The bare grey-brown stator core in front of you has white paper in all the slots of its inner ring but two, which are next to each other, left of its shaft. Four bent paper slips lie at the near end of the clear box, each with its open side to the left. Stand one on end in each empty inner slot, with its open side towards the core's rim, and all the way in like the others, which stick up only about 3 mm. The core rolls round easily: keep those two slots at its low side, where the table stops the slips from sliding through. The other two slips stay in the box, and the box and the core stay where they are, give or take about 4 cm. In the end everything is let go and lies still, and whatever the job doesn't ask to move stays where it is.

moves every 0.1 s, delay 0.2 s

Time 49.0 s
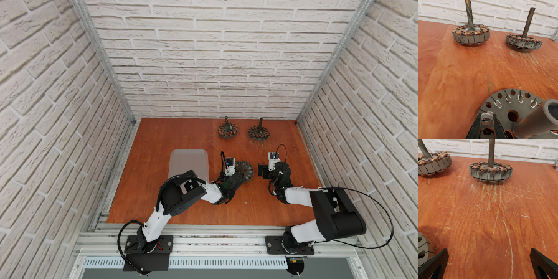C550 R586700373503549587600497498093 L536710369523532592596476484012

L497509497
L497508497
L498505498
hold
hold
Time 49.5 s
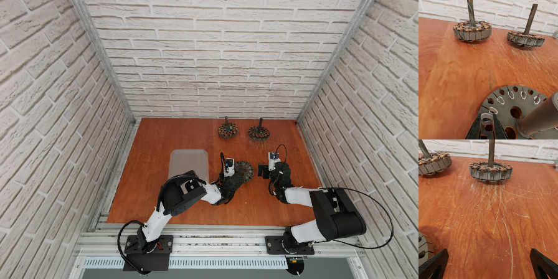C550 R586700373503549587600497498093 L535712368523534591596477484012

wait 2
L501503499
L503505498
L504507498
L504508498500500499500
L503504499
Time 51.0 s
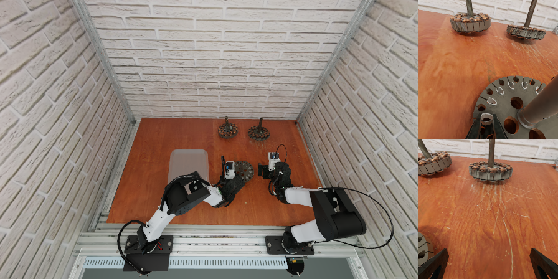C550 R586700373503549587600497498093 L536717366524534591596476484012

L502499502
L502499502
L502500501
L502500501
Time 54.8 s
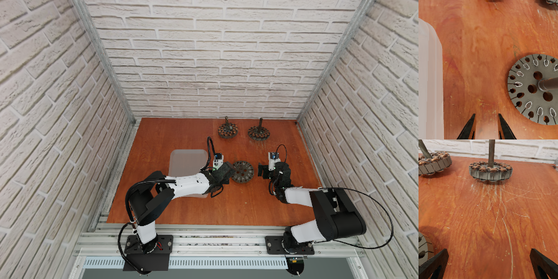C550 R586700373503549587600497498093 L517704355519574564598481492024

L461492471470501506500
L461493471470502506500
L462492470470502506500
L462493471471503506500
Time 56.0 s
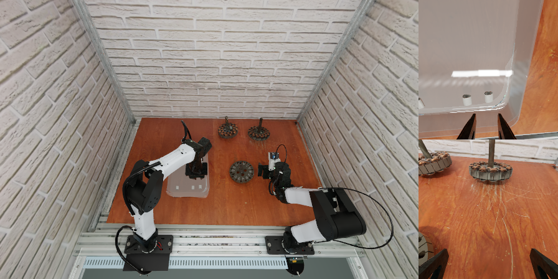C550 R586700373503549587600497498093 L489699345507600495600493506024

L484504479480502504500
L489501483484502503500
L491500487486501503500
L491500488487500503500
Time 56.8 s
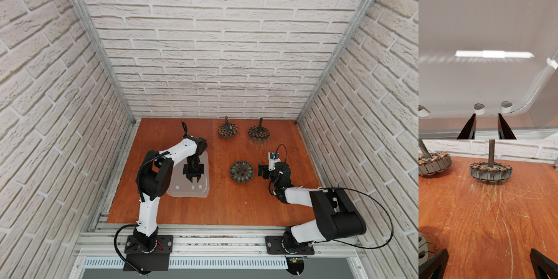C550 R586700373503549587600497498093 L485705346503596472600499506024

L491495484490500503500
L491493484491500503500
L491492484491500503500
L491492484491500503500
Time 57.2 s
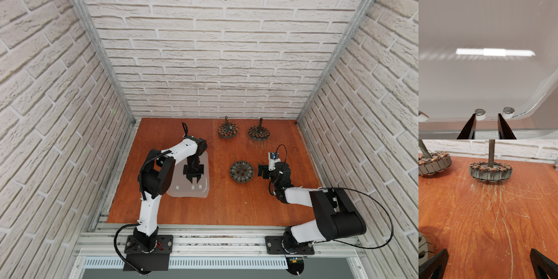C550 R586700373503549587600497498093 L484707346502595470600500506024

L491492484491500503500
L492493485492500503500
L493495487493500502500
L495496490495500502500
L497498493497500501500
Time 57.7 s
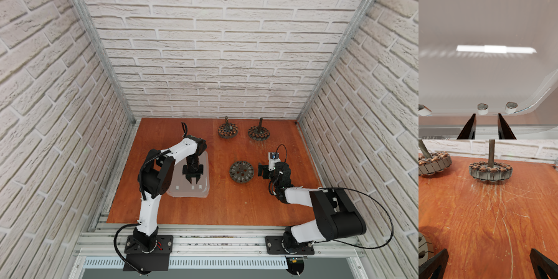C550 R586700373503549587600497498093 L483705344501594466600501506024

L498499496
hold
hold
hold
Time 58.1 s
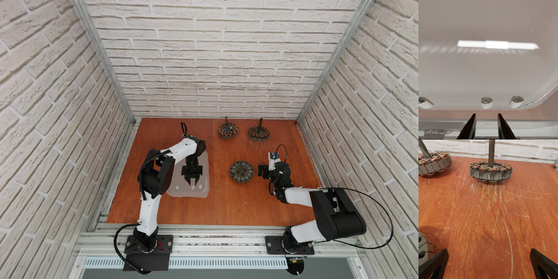C550 R586700373503549587600497498093 L482704342500593463600502506024

hold
L500504500
L500507500
L500507500
L501510501
L501512502501501500500
L501512502
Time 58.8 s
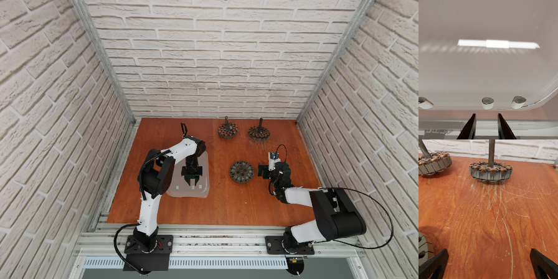C550 R586700373503549587600497498093 L482704342500593462600503506024

L501512502
L501512502
L501511502
L501509502
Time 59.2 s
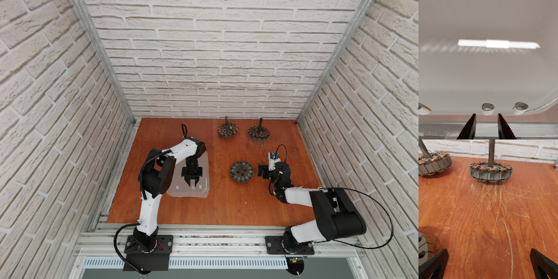C550 R586700373503549587600497498093 L482706341500592462600503506024

L501507502
L501506502
L501506502501501500495
L501505502501501500495
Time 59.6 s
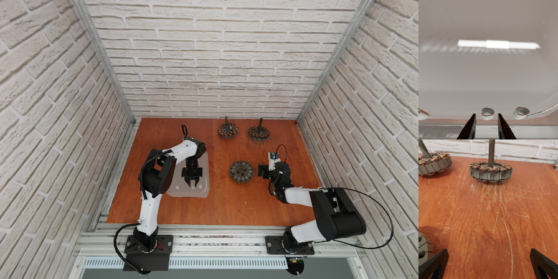C550 R586700373503549587600497498093 L482708342500593462600503506024

L501504501500501500494
L500502501500500500494
L499501500500500500494
L499501500500500501494
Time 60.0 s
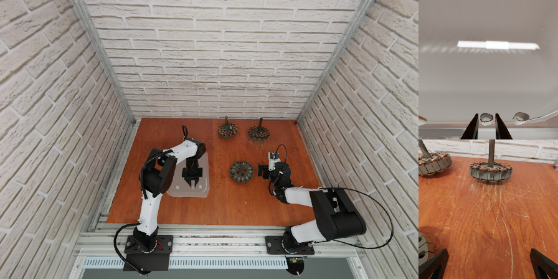C550 R586700373503549587600497498093 L482709342500593463600502505017

L500500500500500501495
L499500500500500501495
L498500500500500501495
hold
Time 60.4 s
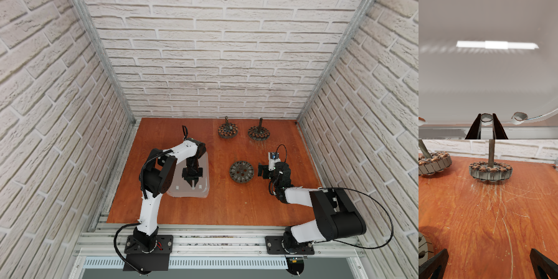C550 R586700373503549587600497498093 L483709342501593462600501506012

L499500500500500501507
hold
hold
hold
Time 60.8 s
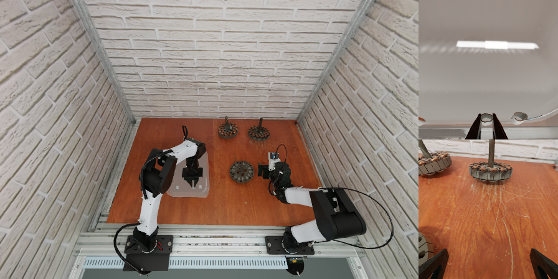C550 R586700373503549587600497498093 L483709342501593462600501506012

L499497506505497502500
L500493512509495503500
L501483514516493503500
L502474516523492503500
L508466518529492501500
L516460519531491499500
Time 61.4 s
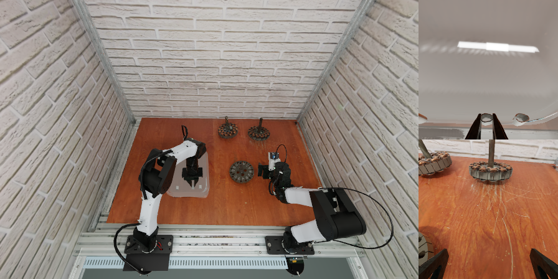C550 R586700373503549587600497498093 L482709342499594466599505509012

L522462521531491497500
L524466522531491497500
L526470523531491496500
L529471525531490496500
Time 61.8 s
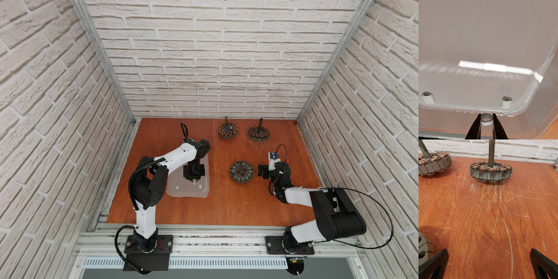C550 R586700373503549587600497498093 L486702344497600492599504515012

L531471526532490495500
L532471527532490494500
L532472526532491494500
L533471526533491493500
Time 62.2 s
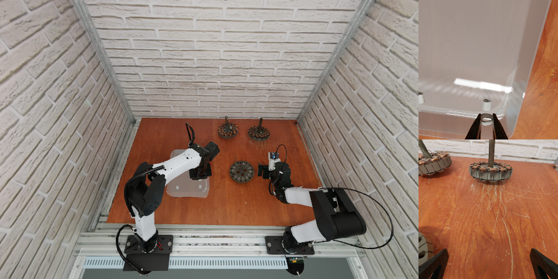C550 R586700373503549587600497498093 L493699347495599516598502520012

L533471526533491493500
L533471526533491492500
L533470526533491492500
L533473526533491492500
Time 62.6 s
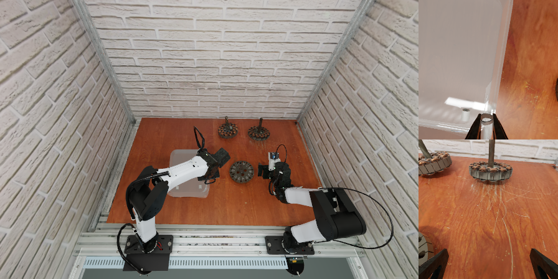C550 R586700373503549587600497498093 L502699350493592539597497524012

L533476524532492493500
L533481523531492494500
L532482522531492494500
L533481521531492494500
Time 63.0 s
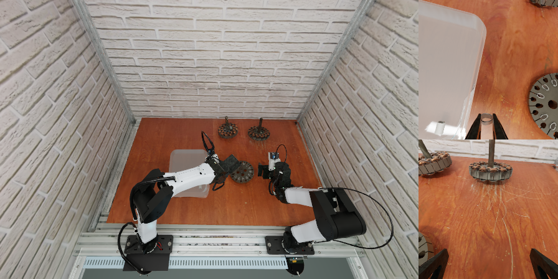C550 R586700373503549587600497498093 L512698354493578562596489526012

L533478521532492493500
L534476520532492492500
L534479518528493493500
L535482515525495494500
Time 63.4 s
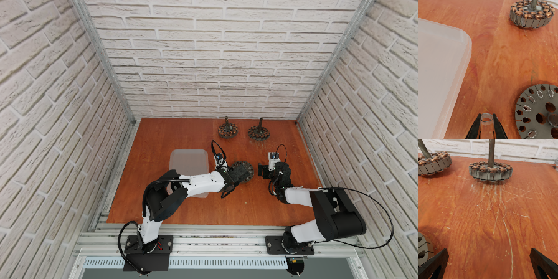C550 R586700373503549587600497498093 L520702358488562578595486526012

L537483514520496493500
L538483514516498492500
L529479512512498491500
L519476509509498491500
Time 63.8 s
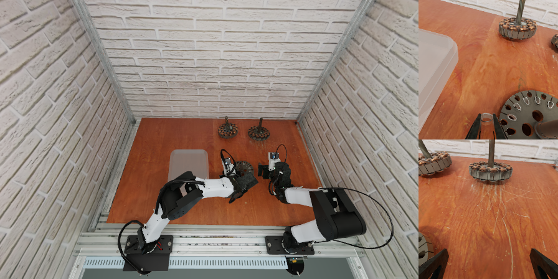C550 R586700373503549587600497498093 L529706361485548587595483525012

L511476506507498492500
L509478505507499493500
L508481505506499494500
L508481504506499494500
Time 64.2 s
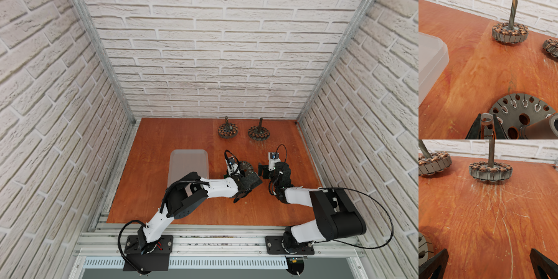C550 R586700373503549587600497498093 L533706363486544589595480525012

L508489503505500494500
L508498502504500495500
L506507500502500496500
L504515499
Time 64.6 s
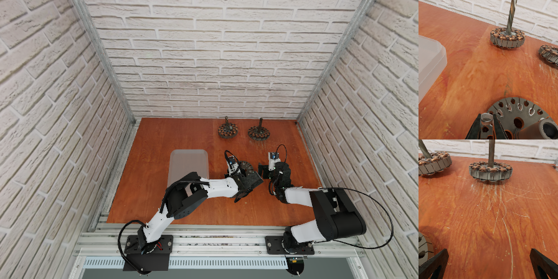C550 R586700373503549587600497498093 L534704364486541590594476525012

L503521497
L503522496
L502518496
L502515496
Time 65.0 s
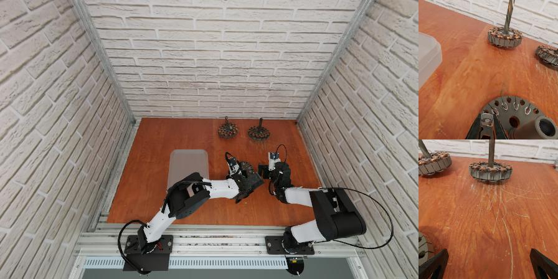C550 R586700373503549587600497498093 L536706364487540591593473525012

L501513496
L501514496500499500500
L501512497
L501511497499498501500
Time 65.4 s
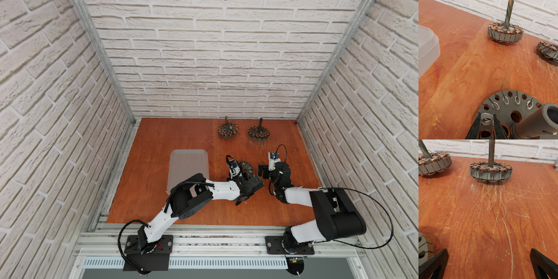C550 R586700373503549587600497498093 L537710363488540591593473525012

L502509498
L501505498
L499505498
L498504498
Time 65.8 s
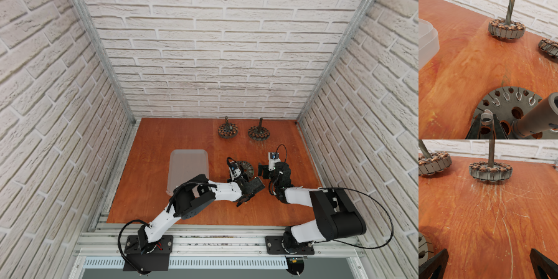C550 R586700373503549587600497498093 L538712363487540590593473526012

L498504499
L498504499
L498504499
L499504499
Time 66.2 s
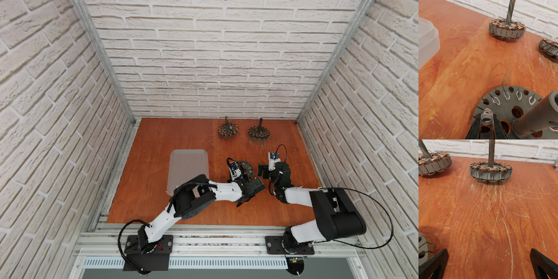C550 R586700373503549587600497498093 L538712363486541590592473526012

L499503499
hold
hold
hold
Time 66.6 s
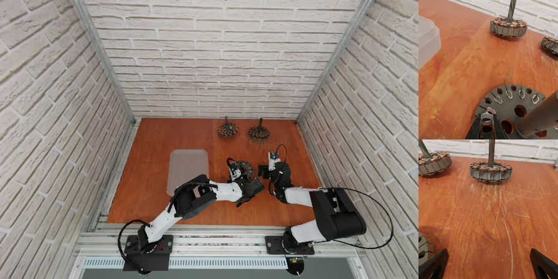C550 R586700373503549587600497498093 L538713362486541590593474527012

hold
L501501499
L501503498
L502504497
L502506496500499500500
L502506497
L501505498
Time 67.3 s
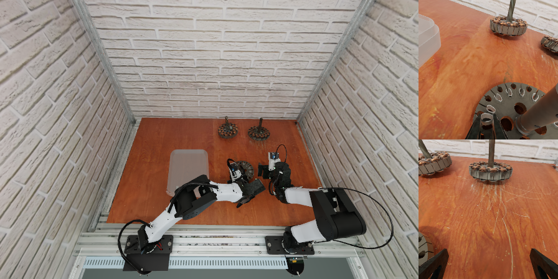C550 R586700373503549587600497498093 L538714362486541590593474527012

L500504499
L500502500
L500502500
hold
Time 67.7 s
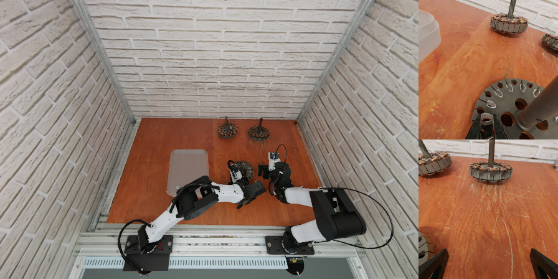C550 R586700373503549587600497498093 L539716361485541590593474527012

L500502500
L500502500
L500503500
L500502500500499500500
L500502500
L501502501
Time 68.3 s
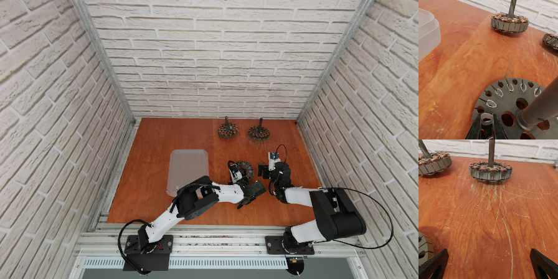C550 R586700373503549587600497498093 L539716361485541590593474527012

L500503500
L500503500
L500503500
L500503500
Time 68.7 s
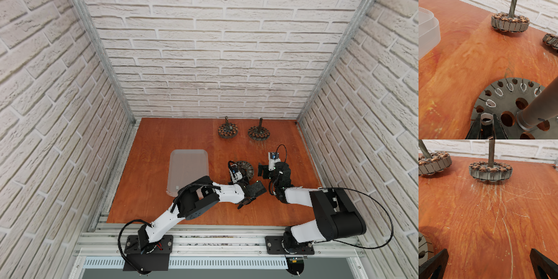C550 R586700373503549587600497498093 L539717361484541590592474528012

L500502500
L500502500
L500502500
L500502500
L500502500
L501502500
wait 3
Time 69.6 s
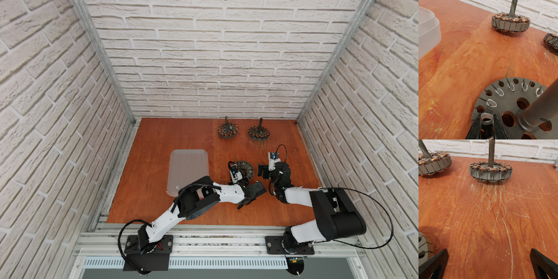C550 R586700373503549587600497498093 L539717361484541590592474528012

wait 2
L500502500
L500502500
L500502500
L500502500499500499514
L500502500499500499512
L500501500499500500507
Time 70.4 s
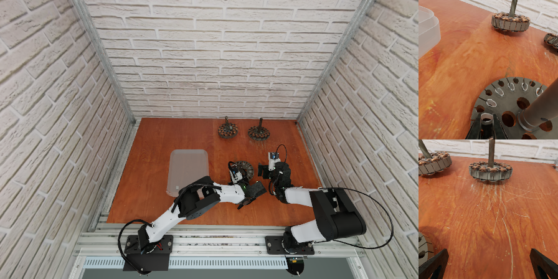C550 R586700373503549587600497498093 L539717361484541590592474528014

hold
hold
hold
L499495499500500500504
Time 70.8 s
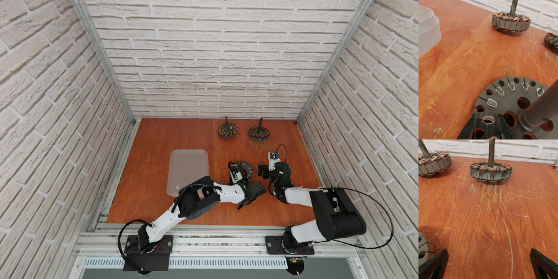C550 R586700373503549587600497498093 L539718361484541590592474528024

L498489499
L494479495500500499508
L491469492500500499506
L489461487501500498505
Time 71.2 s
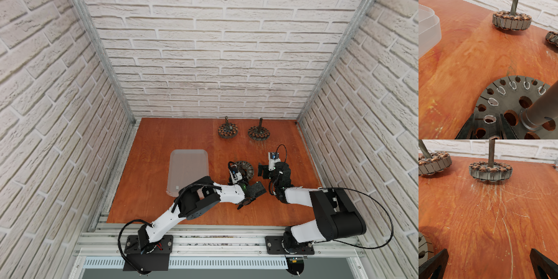C550 R586700373503549587600497498093 L539718361483541590593475529028

L489456483501500497500
L489462484
L489470487
L490480492
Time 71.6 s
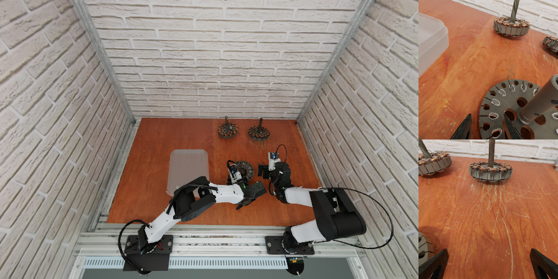C550 R586700373503549587600497498093 L537711357484542589592475528034

L491485496
L493487497
L495486498
L496485498
